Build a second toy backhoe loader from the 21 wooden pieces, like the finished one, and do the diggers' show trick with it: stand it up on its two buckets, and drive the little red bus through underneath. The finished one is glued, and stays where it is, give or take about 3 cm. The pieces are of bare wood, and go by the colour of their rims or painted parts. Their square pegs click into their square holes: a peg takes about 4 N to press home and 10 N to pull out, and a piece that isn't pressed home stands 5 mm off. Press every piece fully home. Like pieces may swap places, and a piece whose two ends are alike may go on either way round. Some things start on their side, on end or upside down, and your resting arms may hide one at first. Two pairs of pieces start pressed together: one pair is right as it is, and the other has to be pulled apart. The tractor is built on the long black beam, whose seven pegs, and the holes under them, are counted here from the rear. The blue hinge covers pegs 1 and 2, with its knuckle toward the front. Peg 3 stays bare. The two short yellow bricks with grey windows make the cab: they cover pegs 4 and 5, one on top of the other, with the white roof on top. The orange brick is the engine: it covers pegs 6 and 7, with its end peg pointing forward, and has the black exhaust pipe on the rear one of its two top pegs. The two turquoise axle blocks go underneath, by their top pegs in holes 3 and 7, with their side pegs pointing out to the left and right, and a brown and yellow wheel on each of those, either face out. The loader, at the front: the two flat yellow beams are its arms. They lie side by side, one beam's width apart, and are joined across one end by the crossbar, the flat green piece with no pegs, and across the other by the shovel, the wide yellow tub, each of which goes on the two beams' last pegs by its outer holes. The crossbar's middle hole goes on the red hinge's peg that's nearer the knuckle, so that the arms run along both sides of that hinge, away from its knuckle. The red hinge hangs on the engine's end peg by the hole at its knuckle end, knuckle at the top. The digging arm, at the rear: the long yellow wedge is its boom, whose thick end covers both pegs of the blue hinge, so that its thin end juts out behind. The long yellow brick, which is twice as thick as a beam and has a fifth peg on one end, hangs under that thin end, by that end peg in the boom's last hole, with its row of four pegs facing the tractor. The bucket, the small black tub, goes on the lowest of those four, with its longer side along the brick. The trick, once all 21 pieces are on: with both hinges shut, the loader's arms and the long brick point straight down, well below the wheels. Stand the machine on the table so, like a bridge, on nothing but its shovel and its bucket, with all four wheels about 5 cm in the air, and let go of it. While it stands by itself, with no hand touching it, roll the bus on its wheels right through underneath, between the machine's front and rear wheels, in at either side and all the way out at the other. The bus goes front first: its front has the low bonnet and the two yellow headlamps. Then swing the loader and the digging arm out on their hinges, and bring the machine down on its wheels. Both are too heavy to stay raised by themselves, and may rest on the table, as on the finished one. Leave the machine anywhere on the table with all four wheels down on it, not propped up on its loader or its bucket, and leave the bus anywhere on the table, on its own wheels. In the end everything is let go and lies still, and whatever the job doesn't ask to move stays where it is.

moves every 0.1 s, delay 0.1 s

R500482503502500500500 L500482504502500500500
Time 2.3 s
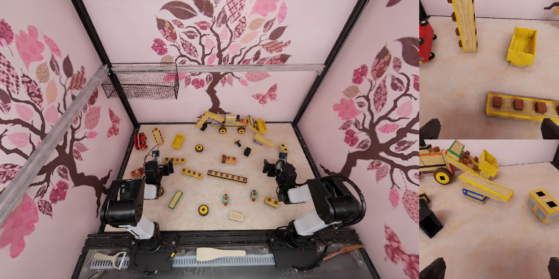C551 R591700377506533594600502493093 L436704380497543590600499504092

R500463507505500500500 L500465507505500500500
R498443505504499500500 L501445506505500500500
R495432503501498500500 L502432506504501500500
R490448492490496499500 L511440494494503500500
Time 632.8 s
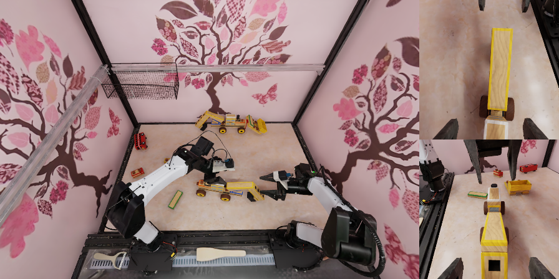C551 R558676330404521518518498598059 L517676340570572498491506401058

L451510508503490510500
L464508505503493508500
L463509504502493509500
L460511504501493510500
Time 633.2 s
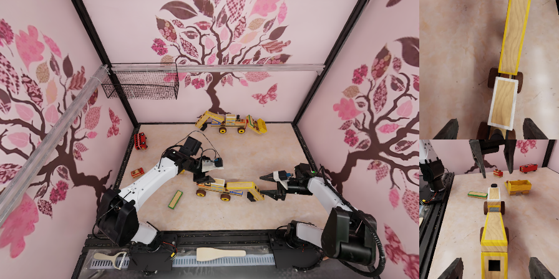C551 R558676330404521518518498598059 L506677344565576507499510401058

L452512506501491511500
L462509503500493509500
L463509501500494510500
L460509502499493510500
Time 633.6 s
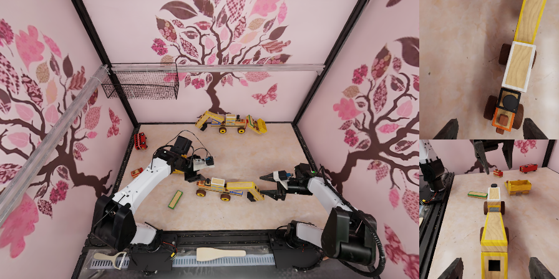C551 R558676330404521518518498598059 L494678347558580515507513401058

L453510503499492511500
L462509501499493509500
L464508501498494510500
L462508503498494510500
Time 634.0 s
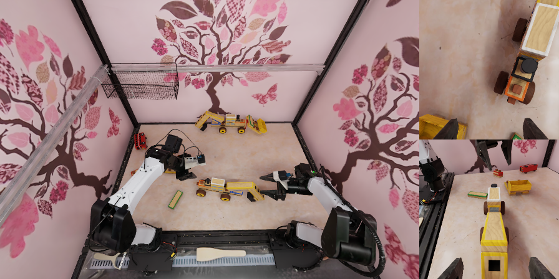C551 R558676330404521518518498598059 L483680351550584520514515402058

L455506507498493511500
L463504507498494509500
L465503506498496509500
L463504506497496509500
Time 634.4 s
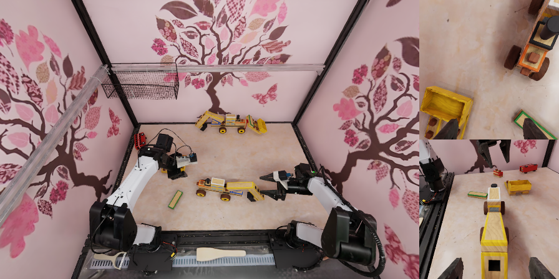C551 R558676330404521518518498598059 L471681354541588524520517404058

L456506507496494510500
L464505505496495508500
L465505504495496509500
L463505504495496509500
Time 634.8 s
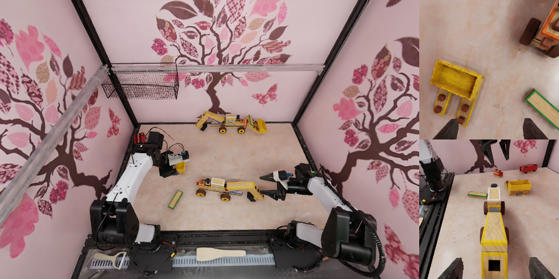C551 R558676330404521518518498598059 L460682356533591525525517405058

L456506506494494510500
L464505503495495508500
L465506502494496508500
L462506502493496508500
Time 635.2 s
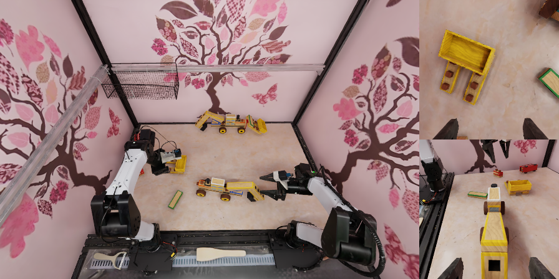C551 R558676330404521518518498598059 L448683360524594525529517406058

L455507505492494508500
L464506502493495507500
L466507501493496507500
L464507501492496507500
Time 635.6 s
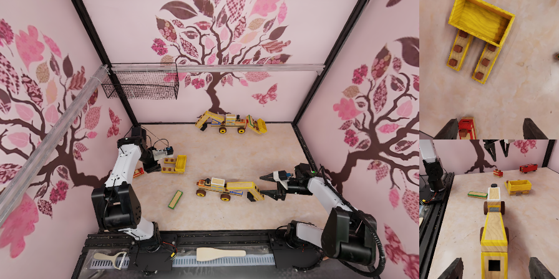C551 R558676330404521518518498598059 L436685363516596523534516407058

L457509503491495507500
L465508501492496506500
L466510499491496505500
L465511499490496505500
